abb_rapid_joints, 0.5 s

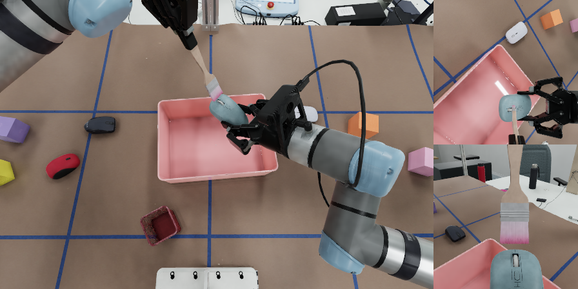R joints 25 -69 99 -27 80 26, 473 -64 210, 56 64 -52, 76 -65 1, 56. L joints -55 -150 -84 -76 -154 -12, 545 26 368, -30 -37 -88, -56 -67 48, 6. Camera 228 -18 684, 34 -1 -94, -1 -100 1
T_ROB_R: MoveAbsJ [25.1,-68.8,99.2,-26.6,80.2,26.1], vmax, fine, tool0;
T_ROB_R: g_MoveTo 56.1;
T_ROB_L: MoveAbsJ [-55.4,-150.0,-84.0,-76.0,-153.9,-12.4], vmax, fine, tool0;
T_ROB_L: g_MoveTo 6.1;

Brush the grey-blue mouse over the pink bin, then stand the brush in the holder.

T_ROB_R: g_MoveTo 16.0;
T_ROB_L: MoveAbsJ [-55.9,-151.5,-85.5,-72.5,-154.1,-11.8], vmax, fine, tool0;
T_ROB_L: g_MoveTo 0.0;
